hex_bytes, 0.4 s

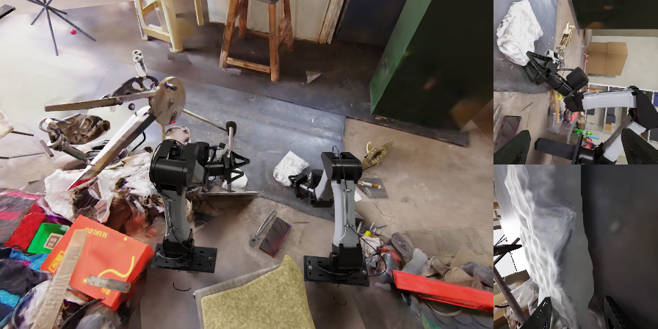R 233 1106 563, -46 61 64, 34 79 -51, 49. L 5 885 510, 95 24 19, 23 -97 7, 88. Camera 1137, 2 86 51, 100 -2 0

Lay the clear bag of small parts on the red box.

80773B81F8208B787F5C5800800800800800800097
